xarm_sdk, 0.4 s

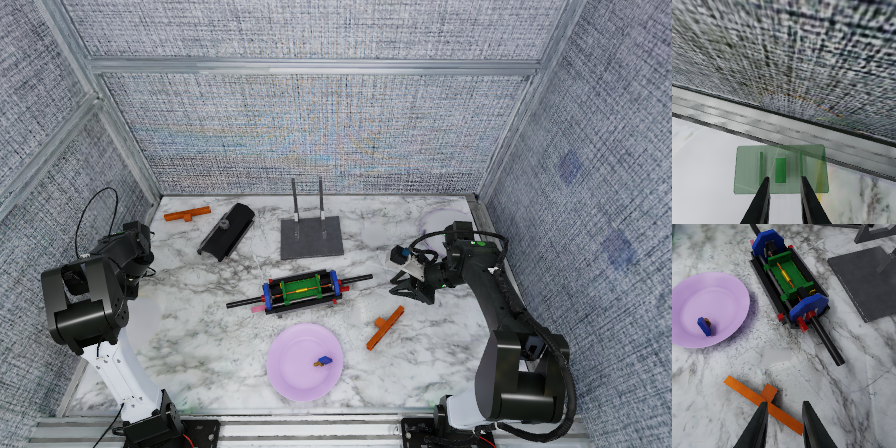R 287 -201 170, 17 73 -66, 97 -23 0, 26. L 316 537 64, -19 65 -73, 96 28 -1, 21. Camera -126 -51 887, 65 -1 -76, -1 -100 1
right.set_servo_cartesian([286.7, -201.0, 170.0, -179.7, -48.5, 76.5])
right.set_gripper_position(236)
left.set_servo_cartesian([316.1, 537.4, 64.1, -179.5, -42.9, 105.9])
left.set_gripper_position(185)

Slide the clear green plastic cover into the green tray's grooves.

right.set_servo_cartesian([286.6, -200.8, 170.2, -179.8, -48.5, 76.5])
right.set_gripper_position(235)
left.set_servo_cartesian([311.0, 542.9, 59.9, -180.2, -45.0, 107.0])
left.set_gripper_position(187)
